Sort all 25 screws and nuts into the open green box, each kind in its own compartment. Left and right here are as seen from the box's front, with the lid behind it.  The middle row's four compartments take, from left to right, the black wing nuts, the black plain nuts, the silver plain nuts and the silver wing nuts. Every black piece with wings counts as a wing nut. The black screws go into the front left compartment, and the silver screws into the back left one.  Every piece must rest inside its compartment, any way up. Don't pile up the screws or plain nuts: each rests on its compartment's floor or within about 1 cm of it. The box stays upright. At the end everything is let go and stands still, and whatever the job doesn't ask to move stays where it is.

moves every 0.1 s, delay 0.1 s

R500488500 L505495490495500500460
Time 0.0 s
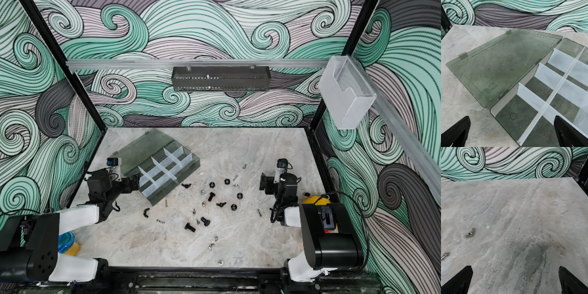C549 R555692379499544590600503500092 L399689378502549587600494500092

R501476500 L511490479490500500460
R508462502499502500500 L515490469486500500460
R514451505499503500500 L518493464483500500479
R518456504497504500500 L516504463480499500487
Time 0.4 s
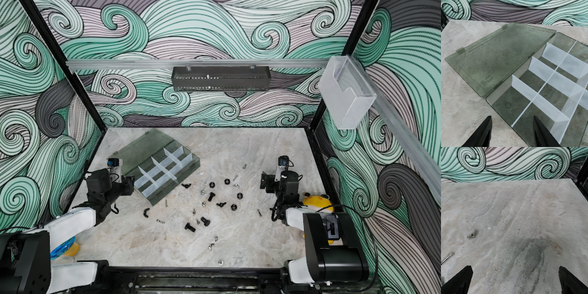C549 R555685379500544590600503499092 L403685372504554584600494499039

R523467500492505499500 L515517458476498501500
R525474497488505499500 L514521457476498502500
R526475497488505499500 L513520458478497502500
R527471497489505499500 L512518458479497502500
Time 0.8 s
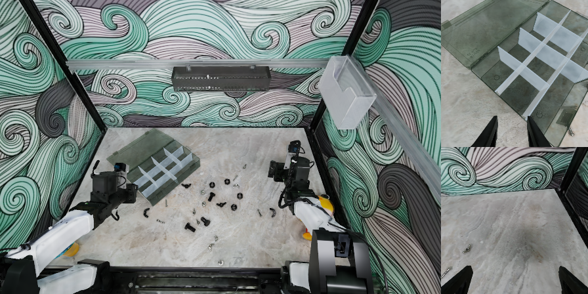C549 R565671382507549587600502491092 L410690359505572569600495497032

R525471496489505499500 L511516460480497503500
R523472495490505500500 L510513463482497503500
R515480495492503500500 L505508473487496502500
R513486494492502500500 L503508480490496502500
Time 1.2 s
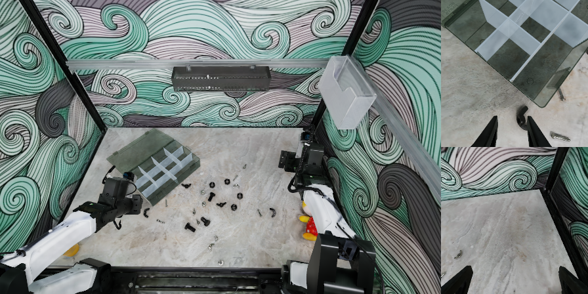C549 R573661383513555583599502484092 L415696348504584554600497497032

R511490495492501500500 L502508486492496502500
R512487497494501499500 L503509490494497502500
R511486499496501499500 L502509492494498502500
R508489499496501499500 L501508494495498502500
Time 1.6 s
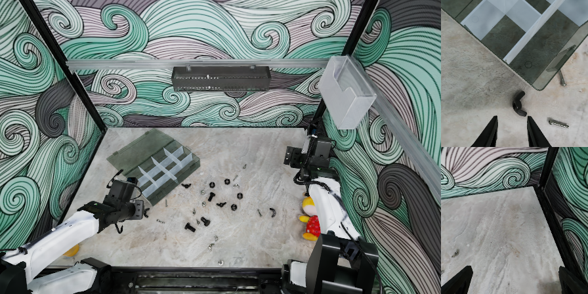C549 R576658382515559579598501481092 L417699345503588548600498498032

R507491500497501500500 L501507494496498502500
R507491501497500500500 L501506494496498502500
R507490500498501499500 L501506494497498502500
R507488501 L500507494496498502500
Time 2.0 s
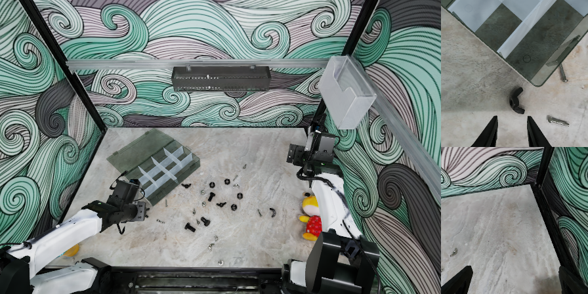C549 R578657381516562577598501480092 L418701343502590544600498498032

R506488501499500499500 L500506494497498502500
R505490501 L499505495497498502500
R504493501 L498503496
R502495501 L497502496
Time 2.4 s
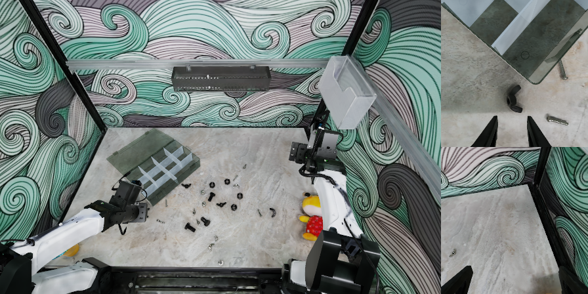C549 R580655381516563576598500479092 L419702343502590543600498498032

R501494501 L497502497
R502494502 L497502497
R502493502 L497501497
R502493503 L497501497
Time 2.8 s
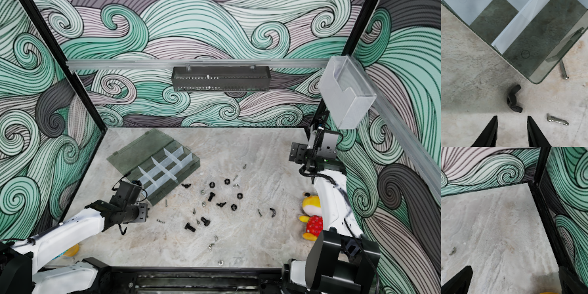C549 R580655381516564575598500479092 L418702342502591542600499499032

R502493503 L497501497
R502493503 L497501497
R502492502 L497501497
R502492502 L497501497
R501493502 L497501498
R500494502 L498501498
R500494502
R500494502
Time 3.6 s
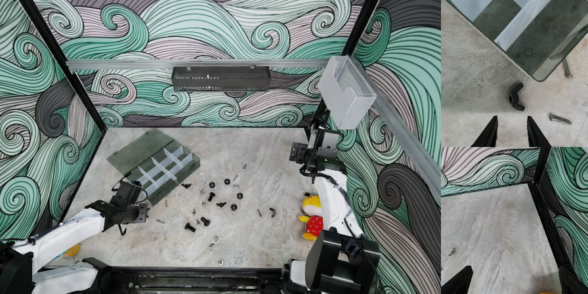C549 R580655381516564575598500479092 L418703342500591542600500500032

R500494502
R500495502
R500496502
R500498501
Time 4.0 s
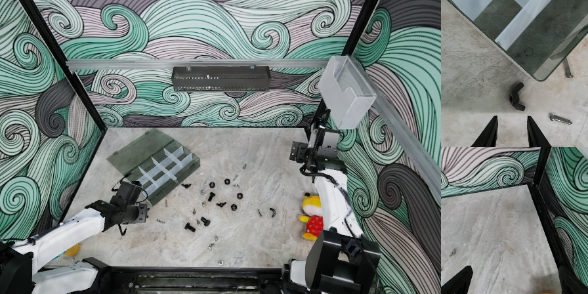C549 R580654382516563576598500479092 L418703342500591541600500500032

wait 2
L500507503500501500500
L501513506
L501517508501502500500
L502516509502503499500
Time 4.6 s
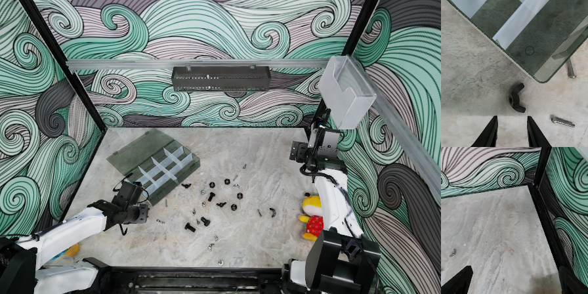C549 R580654382516563576598500479092 L418706342499592539600501500032

L502511510503503499500
L503508511503503498500
L503507510503502498500
L502509508502503498500
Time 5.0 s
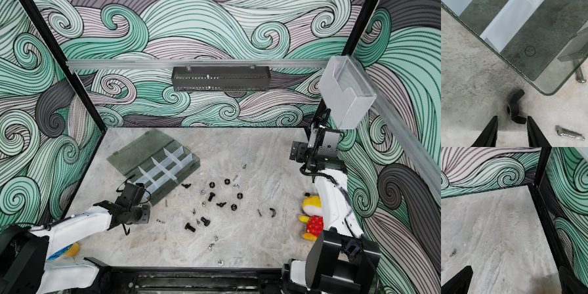C549 R580654382516563576598500479092 L418709343499592540600502498032

L502509507502503498500
L502508506502503498500
L502504505502502498500
L502502504501502498500
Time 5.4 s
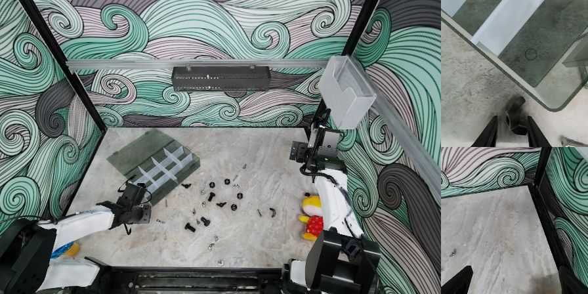C549 R580654382516563576598500479092 L418712345500591541600502497032

L502501503
L501502502
L501501502
L501500502
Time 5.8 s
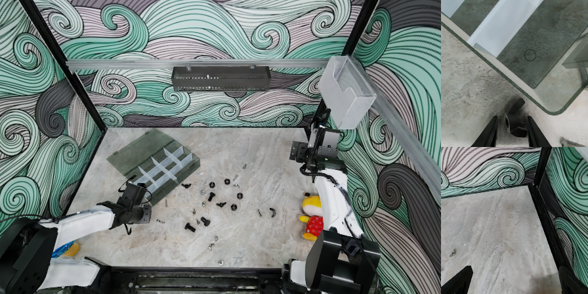C549 R580654382516563576598500479092 L418712345500591541600502497032

L502501502
L502501502
L502501502
L502501502
L502501502
L501501502
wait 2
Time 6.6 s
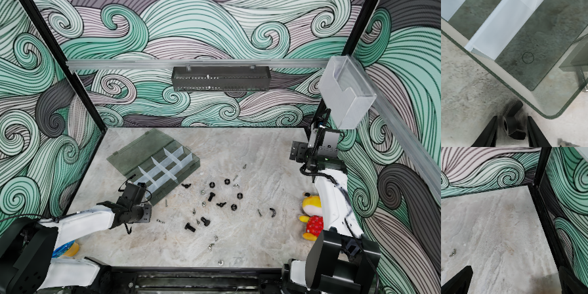C549 R580654382516563576598500479092 L419712346501591541600500496032

hold
L499501499500500500469
L499501499500500500469
L499500499500500500487
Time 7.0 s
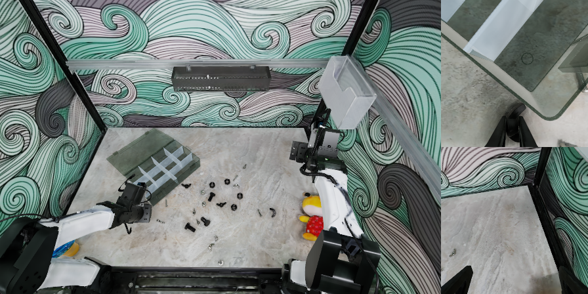C549 R580654382516563576598500479092 L419712346502591542600500496014

L499501498499500500488
L499501498499500500488
L499501498
L499501497
L499501498
L499501497
L499501498
L499501498
L499501497
L499501497
L499501497
L499501498
L499501497
L499501498
L499501498
L499501498
L499501498
L499501497
L499501497
L499501498
L499501498
L499501498
L499501498
L499501498
L499501498
L499501498
L499501498
L499489498
L499477498
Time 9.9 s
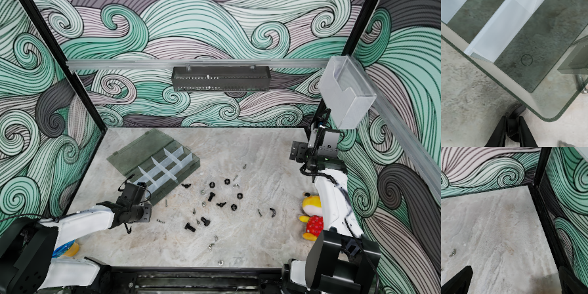C549 R580654382516563576598500479092 L419712346503591542600499495014

L500456499
L502437505
L503427508503500499490
L502428503
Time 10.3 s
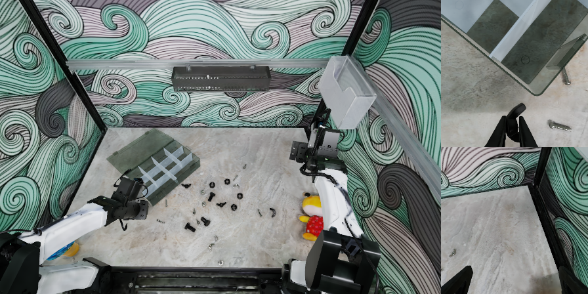C549 R580654382516563576598500479092 L419696347503590543600499496014

L499451507494507500490
L498470514490514499490
L498489521487520499490
L502497525487524498490
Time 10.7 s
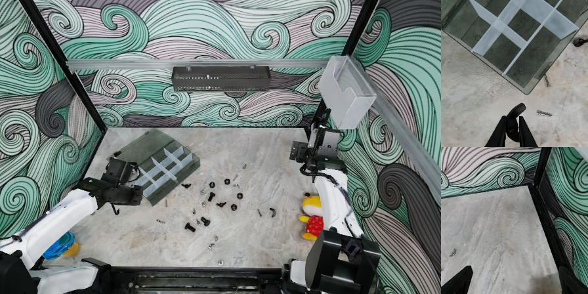C549 R580654382516563576598500479092 L417685351504592538600499491014

L506497528489527497490
L507495532491528496490
L506494533492528496490
L506495533491527497490
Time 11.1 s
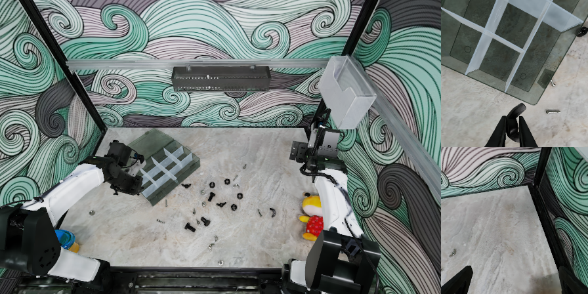C549 R580654382516563576598500479092 L416687360512597521595495471014

L505496531491527498490
L505496528491525498490
L504496517493520498490
L504501509494514499490
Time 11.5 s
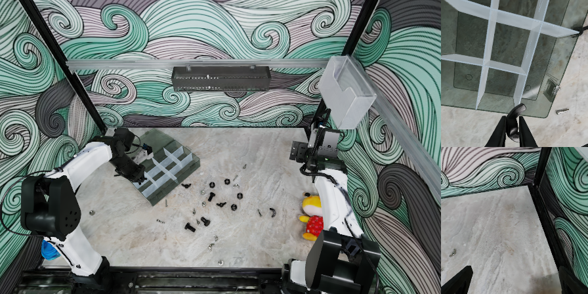C549 R580654382516563576598500479092 L416687371516598509586490450014

L504505503496510499490
L504507504497508499490
L504507506498506498490
L504505509499505498490
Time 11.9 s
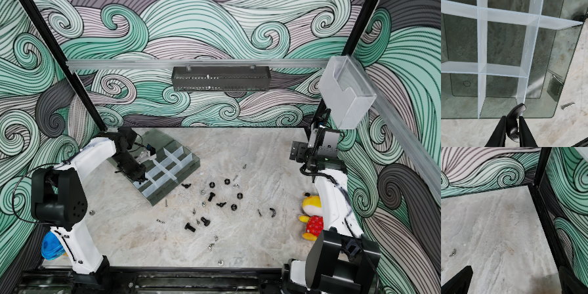C549 R580654382516563576598500479092 L416691372516599500580487442014

L504503511500504498490
L505502511501503498490
L505503510501503498490
L504502510501502498490
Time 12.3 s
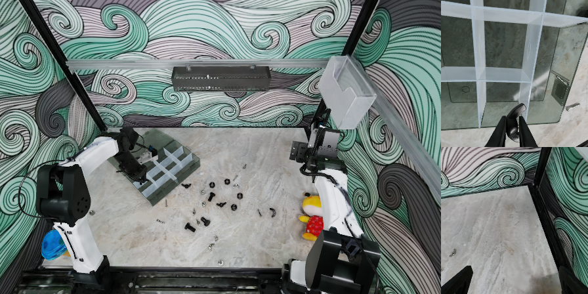C549 R580654382516563576598500479092 L416693373516599499579486440014

L505500509
L504497509
L504495509502501498490
L505495509502501498490
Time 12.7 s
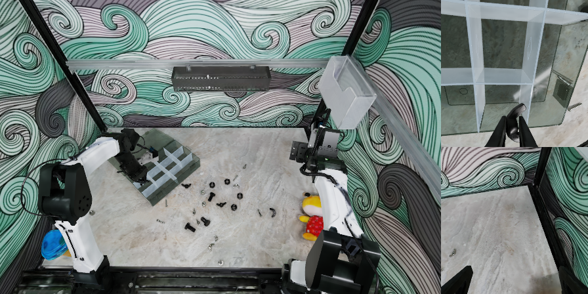C549 R580654382516563576598500479092 L416695373516599497578486439014

L505496509502501498490
L505497508
L504497508
L505496508
L505496508
L505496508
L504496508
L504496507
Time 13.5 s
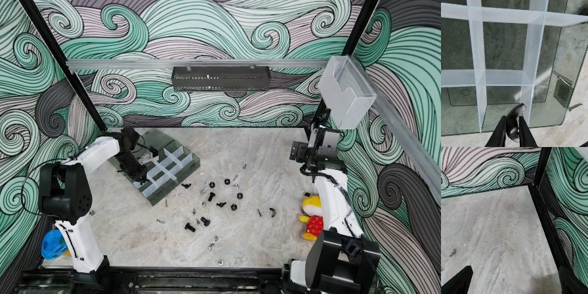C549 R580654382516563576598500479092 L416694374516599498578486438014

L504497506
L504498504
L504498504
L504498504
L504498504
L504498504
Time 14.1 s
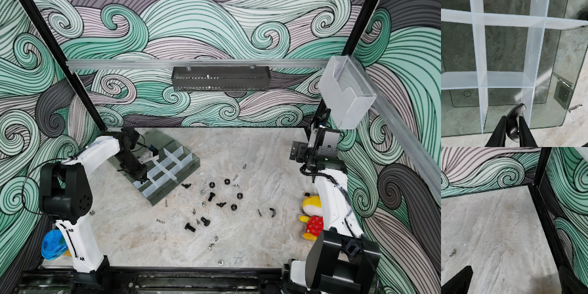C549 R580654382516563576598500479092 L416694375516599498577486438014

L503498503
L502499501
hold
hold
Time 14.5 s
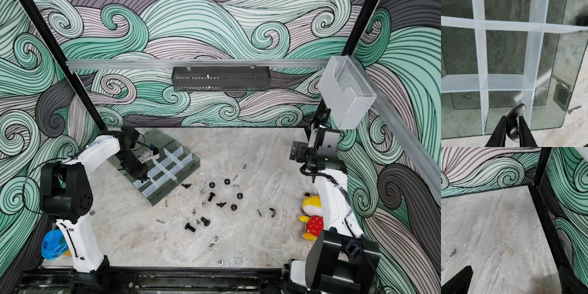C549 R580654382516563576598500479092 L417694375517598499577486438014

hold
L501511499
L501521499
L500528497
L500525497
L500521499
L500517501
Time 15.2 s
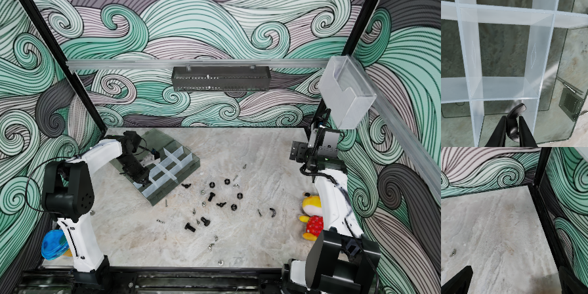C549 R580654382516563576598500479092 L417700374517598497577485438014

L500517500
L500517498
L500516498
L500515498
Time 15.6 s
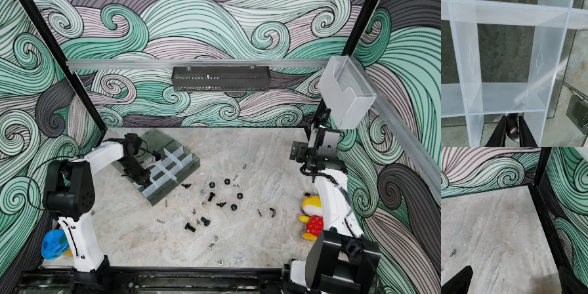C549 R580654382516563576598500479092 L417703375518598498577485438014

L500514498
L499515497
L499512497
L499509497
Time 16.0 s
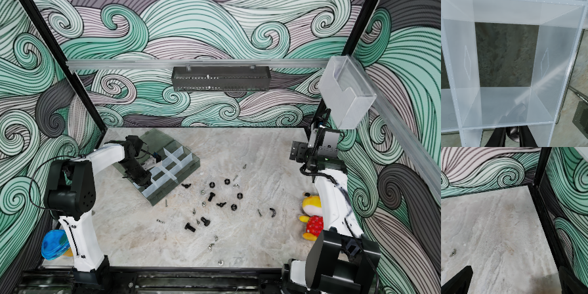C549 R580654382516563576598500479092 L417707375518598499577485438014

L499507497
L499506497
L499506496
L499506495
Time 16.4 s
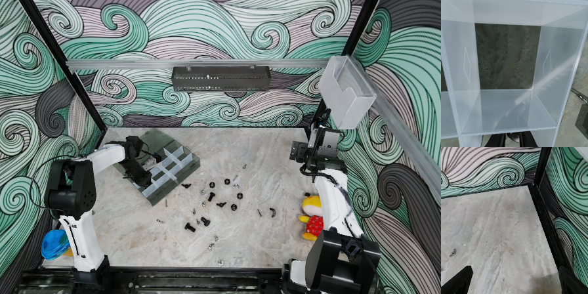C549 R580654382516563576598500479092 L417707375518598499577486438014

L499506495
L499506495
L499505495
L499505495
L499504496
L499503498
L499503498
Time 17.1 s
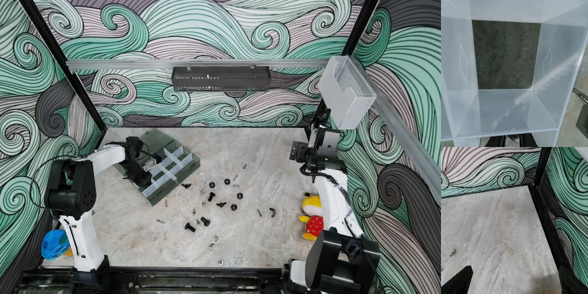C549 R580654382516563576598500479092 L417708375518598499577485438014

L499503498
L499503498
L499503498
L499503498
L499503498
L499502498
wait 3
